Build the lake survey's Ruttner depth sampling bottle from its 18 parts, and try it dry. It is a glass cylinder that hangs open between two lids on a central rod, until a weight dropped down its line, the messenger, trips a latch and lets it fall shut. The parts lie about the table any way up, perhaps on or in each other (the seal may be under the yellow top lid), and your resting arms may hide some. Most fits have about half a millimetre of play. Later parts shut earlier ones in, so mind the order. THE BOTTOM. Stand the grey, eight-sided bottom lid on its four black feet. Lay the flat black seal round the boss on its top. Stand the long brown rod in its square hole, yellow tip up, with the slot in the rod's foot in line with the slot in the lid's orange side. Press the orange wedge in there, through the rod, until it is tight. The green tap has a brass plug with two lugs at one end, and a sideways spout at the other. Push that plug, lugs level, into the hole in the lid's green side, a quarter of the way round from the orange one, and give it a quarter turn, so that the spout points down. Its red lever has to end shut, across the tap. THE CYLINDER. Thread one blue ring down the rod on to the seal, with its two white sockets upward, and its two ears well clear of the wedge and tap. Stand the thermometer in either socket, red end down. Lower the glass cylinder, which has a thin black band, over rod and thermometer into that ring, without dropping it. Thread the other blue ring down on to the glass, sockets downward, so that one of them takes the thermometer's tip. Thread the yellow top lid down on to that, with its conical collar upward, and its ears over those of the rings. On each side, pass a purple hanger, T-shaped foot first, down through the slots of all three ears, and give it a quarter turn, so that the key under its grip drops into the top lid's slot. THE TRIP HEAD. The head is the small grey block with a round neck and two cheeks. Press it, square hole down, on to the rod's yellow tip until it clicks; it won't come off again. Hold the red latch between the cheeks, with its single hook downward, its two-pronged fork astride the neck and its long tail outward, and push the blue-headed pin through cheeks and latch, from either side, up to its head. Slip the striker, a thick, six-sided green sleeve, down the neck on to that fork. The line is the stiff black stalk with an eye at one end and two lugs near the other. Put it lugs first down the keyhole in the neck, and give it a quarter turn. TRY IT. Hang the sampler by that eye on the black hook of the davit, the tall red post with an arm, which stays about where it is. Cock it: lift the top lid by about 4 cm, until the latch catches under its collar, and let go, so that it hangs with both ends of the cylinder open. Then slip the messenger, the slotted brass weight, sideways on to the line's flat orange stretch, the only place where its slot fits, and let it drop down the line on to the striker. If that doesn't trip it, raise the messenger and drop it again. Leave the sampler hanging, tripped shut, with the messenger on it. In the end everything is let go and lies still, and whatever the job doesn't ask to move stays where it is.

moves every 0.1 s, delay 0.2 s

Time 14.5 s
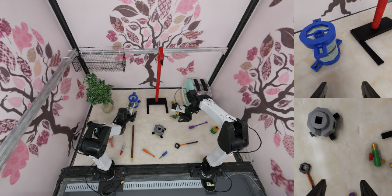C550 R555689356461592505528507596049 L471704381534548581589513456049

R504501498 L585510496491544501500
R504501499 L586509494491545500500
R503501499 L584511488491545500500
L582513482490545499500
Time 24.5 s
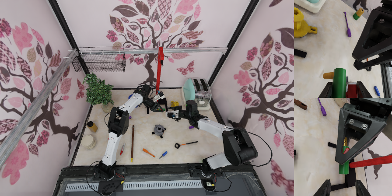C550 R535684371426542552507427568035 L523687370580557481515450415033

hold
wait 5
R497500505500503501500
R493500510500505502500
R487504513500504502500
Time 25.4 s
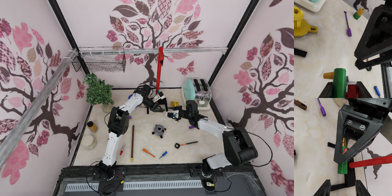C550 R534683371425542552507427568035 L523688370580557481515450415033

R484509516500504501500
R485512517499503500500
R487509518500503500500
R491504517501503500500
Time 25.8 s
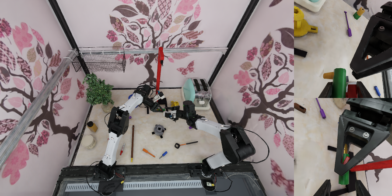C550 R530685371425541552507428569035 L523688370580557481515450415033

R493503515501503500500
R496503512500503500500
R498502511500503500500
R500502510500503500500
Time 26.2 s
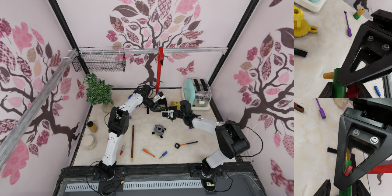C550 R526687373425542551507428569035 L523688370580557481515450415033

R500502509
R500502509500503500464
R500502509500503500464
R500503506499502500483
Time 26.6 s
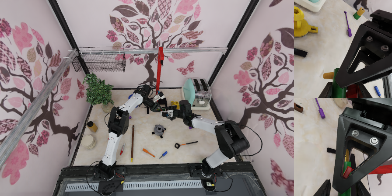C550 R526687374425542552507428569026 L523688370580557481515450415033

R501502505500502500483
R501501504500502500483
R502501503 L501498499
R502501503 L501498499
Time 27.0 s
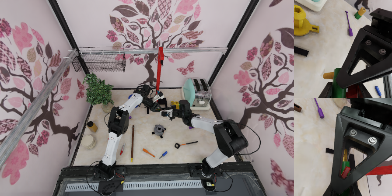C550 R525687375425541552507428569017 L522688371580557482516450415033

R502500502 L501498499
R502500502 L501498499
R502500502 L501498499
R502500502 L501498499
R502500502 L501498499
R502500502 L501498499
R502500502 L501498499
R502500502 L501498499
R502500502 L501498499
R502500502 L501498499
R501500501 L501498499
L501498499
L501498499
L501498499
L501498499
L501498499
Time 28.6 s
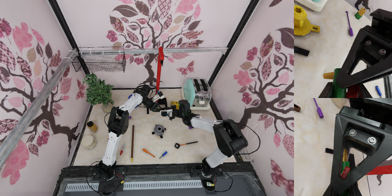C550 R525687375426541552508428569017 L522688371580558482516450415033

L501498499
L501498499
L501498499
L501498499500500499514
L501499499500500499513
L501499499500500499512
R497500496500497501490
R497500496500496501490
R497500496500496501490
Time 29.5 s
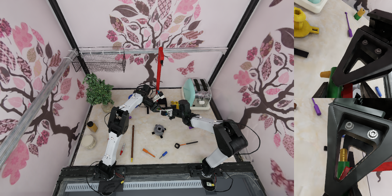C550 R526688376428542555510428569017 L523688371580557482515451414045

R497500496500496500490 L492497500
R497500496500497500490 L486493502
R498500497500497500490 L480489503
R498500497 L477484504
L474481507
L473480508503500501500
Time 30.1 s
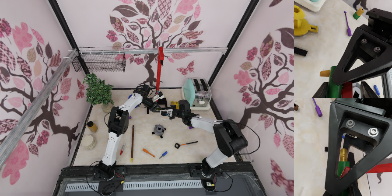C550 R526687376427542553509428569017 L521687370580556480515449416045

L480486506503500501500
L486493504502500502500
L491500503502500502500
L492500504503500502500
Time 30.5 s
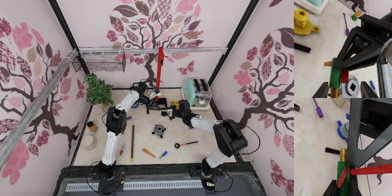C550 R525688375426542553508428569017 L516682371581555480515448416045

L493500506504500502500
L493500506504500502500
L493501507503499502500
L494503506502499502500
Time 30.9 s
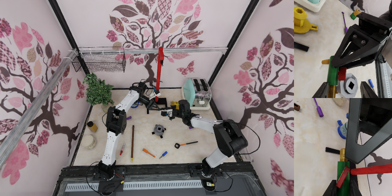C550 R525688375426542553508428569017 L516681371581555479514448416045

L495505504
L498504502
L499504501
L500503501
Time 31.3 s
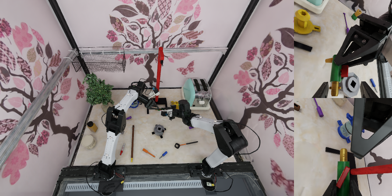C550 R525688375426542553508428569017 L514681372580556481515450415045

L501502500
L501502500
L501502500
L501502500
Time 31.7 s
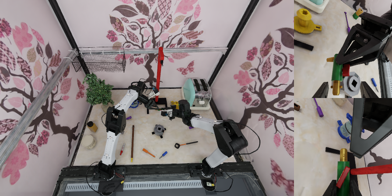C550 R525688375426542553508428569017 L514681372580557481515451414045

L501502500
L501502500
hold
hold
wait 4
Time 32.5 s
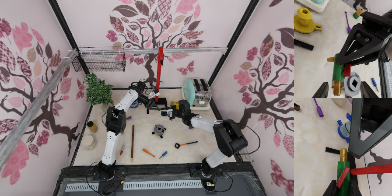C550 R525688375426542553508428569017 L514682372580557481516450415045

L497491495498497503500
L494483491497495505500
L490470485497492507540
L486456480499490508540
L481443472499487510523
L478441467498484512500
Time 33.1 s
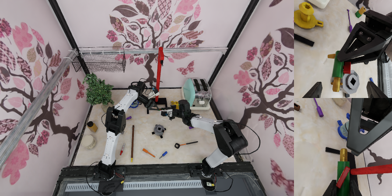C550 R525688375426542553508428569017 L512680371578560483522448418074

L475447460496477518500
L472455454495470523500
L478475455495465527500
L484490460495463528500
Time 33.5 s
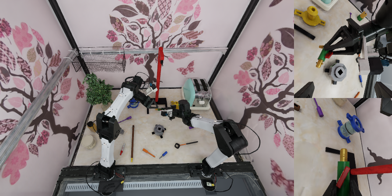C550 R525688375426542553508428569017 L507662362572569495541452422087

L488509470497460529500
L488520479499457529500
L485521483504455527500
L482514486511454525500
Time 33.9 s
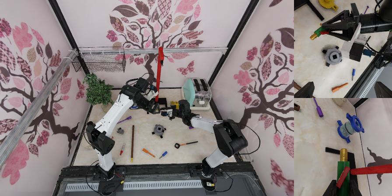C550 R525688376426542553508428569017 L507657347551585510572464440087

L479504487519454522500
L477497488525455519500
L476491488532458515500
L476485488537461512500
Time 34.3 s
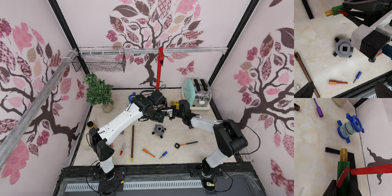C550 R525688376426542553508428569017 L509664338521594527594488469087

L481477490543466506500
L486470491547470500500
L499476492547474493500
L512483493547478488500
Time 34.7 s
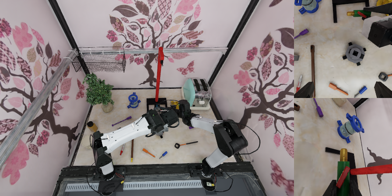C550 R525688376426542553508428569017 L510665330497583555600506496087

L523514501538482491500
L532544508530484496500
L530565517522486498500
L526569521519488498500
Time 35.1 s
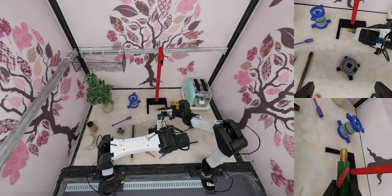C550 R525688376426542553508428569017 L517668326489560579599499514087

L516565524517490497500
L510562526515493498500
L499551527513494500500
L491540527511495502500
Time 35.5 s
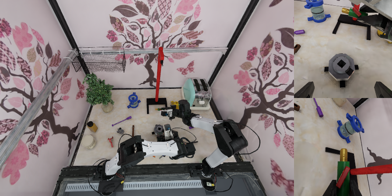C550 R525688376426542553508428569017 L526695331478550584597501525087

L489524521509497502500
L487515517508498503500
L490505511507499504500
L492500507507500504500
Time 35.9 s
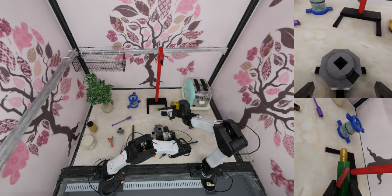C550 R525688376426542553508428569017 L525711337472546584595500531087

L493496505506501505500
L493494504506501505500
L492494504505501505500
L492494504505501506500
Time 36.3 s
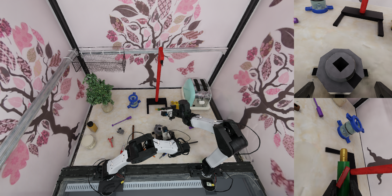C550 R525688376426542553508428569017 L525713339472546584595498532087

L493494503505501505500
L496494503504500503500
L497496502
L499497501
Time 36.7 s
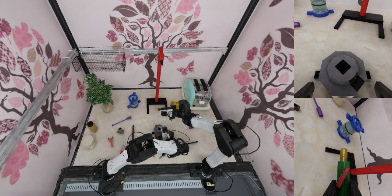C550 R525688376426542553508428569017 L523712339471542586595501531087

hold
hold
hold
hold
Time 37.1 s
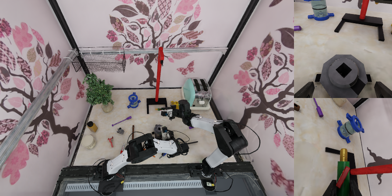C550 R525688376426542553508428569017 L523711340470540587595502531087

hold
hold
hold
hold
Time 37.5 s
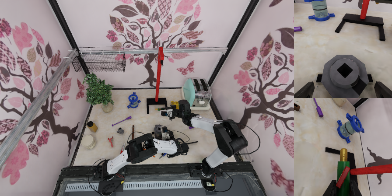C550 R525688376426542553508428569017 L522711340470539587595503532087

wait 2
L500502499
L500505503
L501508506
L500512510
L500514513
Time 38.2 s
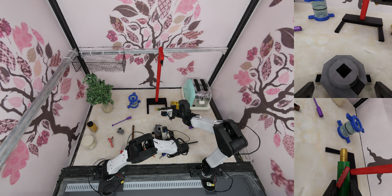C550 R525688376426542553508428569017 L523711340470539587595501532087

L498515513
L496516513
L495516512
L495514511
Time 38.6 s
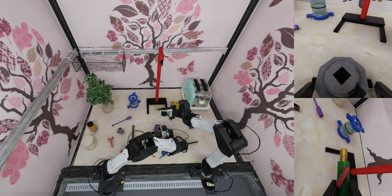C550 R525688376426542553508428569017 L522714344470540587594501533087

L496511507499501501500
L497509505
L498507503
L498507501
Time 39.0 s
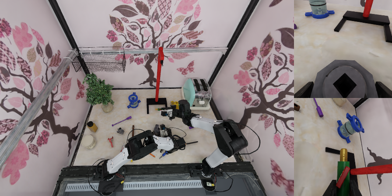C550 R525688375426542553508428569017 L520717347469540586594501533087

L498506500
L498505500
L498505500
L498505500
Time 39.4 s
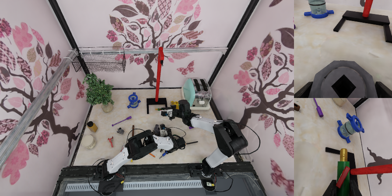C550 R525688375426542553508428569017 L520717348470540587594501533087

L498504500
L499503500
hold
hold
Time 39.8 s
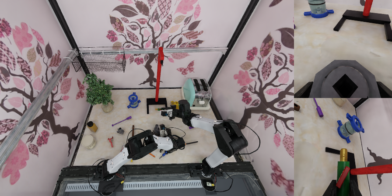C550 R525688375426542553508428569017 L520718348470540587595502532087

hold
L500500500500499500460
L500500500500499500460
L500500500500500500460
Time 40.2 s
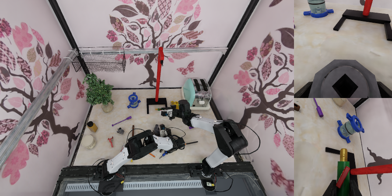C550 R525688375426542553508428569017 L520719348470540587595502532082

L500500500500500500460
L500500500500500500460
hold
hold
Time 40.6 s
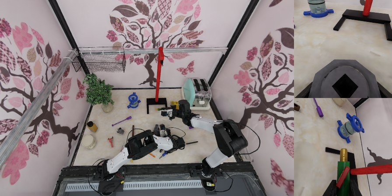C550 R525688375426542553508428569017 L520719348470540587595502532078

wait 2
L498494499499500501490
L497487498498500503490
L491486493493502503490
L484485488488503503490
L469480482479507505490
L459476478472510506490
L452473482468517505490
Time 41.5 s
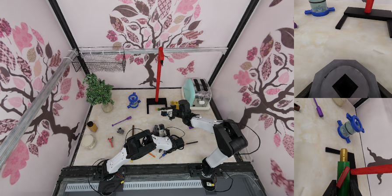C550 R525688375426542553508428569017 L516718345470547583595508530078

L451471487467522503490
L463470496470528498490
L480470502474533492490
L498468508481539487490
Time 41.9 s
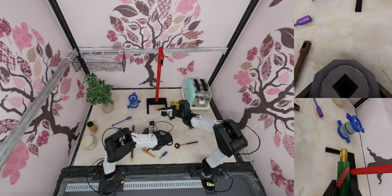C550 R525688375426542553508428569017 L497713338474571566597521515078

L508466511486542483490
L516457515494545480490
L522448519501546477490
L524438520510546475490
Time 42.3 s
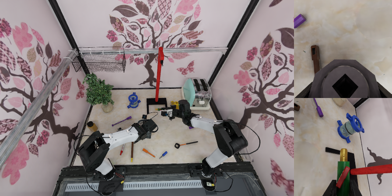C550 R525688375426542553508428569017 L486706338497588547598512483078

L524430521517546474490
L522421521525544475490
L519413521531542475490
L516412521534535478490
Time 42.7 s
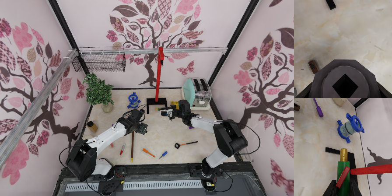C550 R525688375426542553508428569017 L484697342528588539587494451078

L513411521536529480490
L512419519534522483490
L511426517531516485490
R500485502513510493490 L514437514527512488490
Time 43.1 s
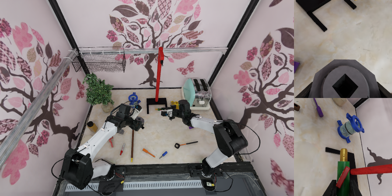C550 R525688375426542553508428569017 L480686346549577541572491431078

R500471503525519486490 L516443513524510489490
R488445487536523488490 L517446513522509490490
R478420475543522494490 L516447513521507490490
R482423465541520503490 L515447514521506490490
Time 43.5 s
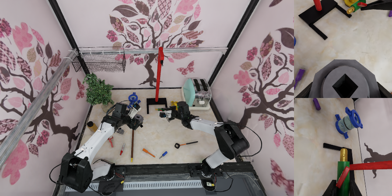C550 R525686374434542563508421561017 L480682347554573542567494426078

R490435461537520509490 L514449513520506490490
R499466464527518509490 L513453513519505490490
R501484468519516508490 L511464512515504492490
R500491478513512506490 L507479510510502495490
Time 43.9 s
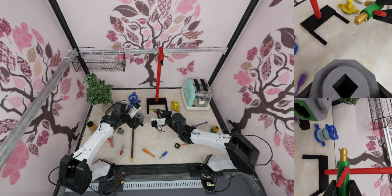C550 R514669359441516579512405528017 L481676348558568545564497423078

R497496485509509504490 L503490509506500498490
R494496494506507502490 L501496507504499499490
R493495498504505502490 L500498505
R492491500503504502490 L500500503
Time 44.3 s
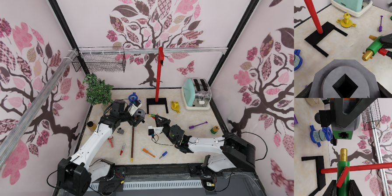C550 R511670349446506584516403517017 L484669350563560550562501421078

R490487501503502503490 L499502501
R491485502504502503490 L499504500
R493485502504501503490 L499505500
R496488501503501503490 L498505500
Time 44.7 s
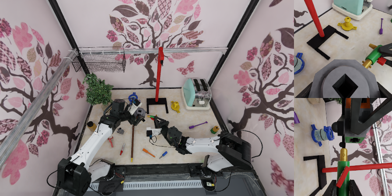C550 R510672349448506585515402516017 L484668351563558551562503421078

R496487501503501503490 L498505500
R496487501503501503490 L499505500
R496487501503501503490 L499504499
R496489500503501502490 L499504499
